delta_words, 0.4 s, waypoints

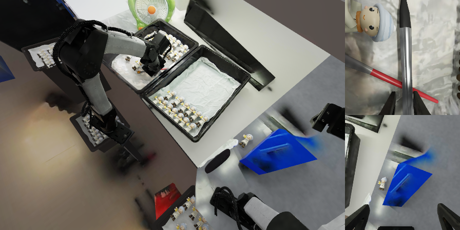R 424 401 153, 24 88 40, 85 1 -53, 94. L -82 669 583, 4 91 41, 68 -32 65, 25. Camera 715, 0 90 43, 100 0 0

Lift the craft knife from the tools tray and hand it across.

L right 1 down 1 away 1 tipaway 0 close 18
